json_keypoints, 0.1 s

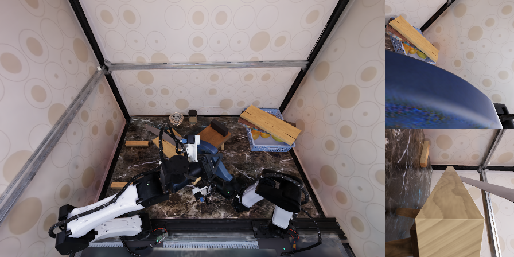R 236 47 140, 63 77 0, -1 1 100, 19. L 169 -10 392, 57 -81 -14, -47 -46 75, 28. Camera -121 74 891, 65 0 -76, -1 -100 -1
{"right": {"points": [160.4, -45.6, 139.7, 236.6, 47.1, 120.0, 236.3, 47.4, 159.0]}, "left": {"points": [100.6, 87.4, 408.6, 157.5, -21.0, 409.8, 180.1, 1.3, 373.3]}}

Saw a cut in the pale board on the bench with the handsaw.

{"right": {"points": [160.4, -46.5, 135.6, 236.5, 46.3, 125.5, 236.3, 46.5, 145.5]}, "left": {"points": [109.2, 95.8, 411.5, 169.9, -8.2, 410.8, 179.3, -0.7, 394.8]}}
